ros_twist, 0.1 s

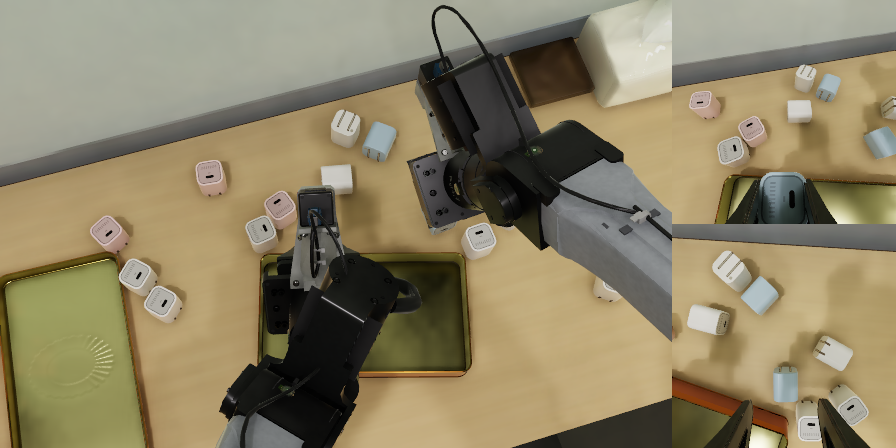R 367 -152 102, 40 3 -92, 8 -100 0, 49. L 331 -5 103, 77 -19 -61, -23 -97 1, 29. Camera 111 41 838, 31 -9 -95, -28 -96 0

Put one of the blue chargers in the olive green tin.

right_twist: {linear: {x: -0.003, y: -0.001, z: -0.018}, angular: {x: -0.02, y: 0.03, z: 0.00}}
right_gripper: {position: 0.048}
left_twist: {linear: {x: 0.011, y: 0.002, z: -0.066}, angular: {x: 0.02, y: -0.02, z: 0.00}}
left_gripper: {position: 0.019}
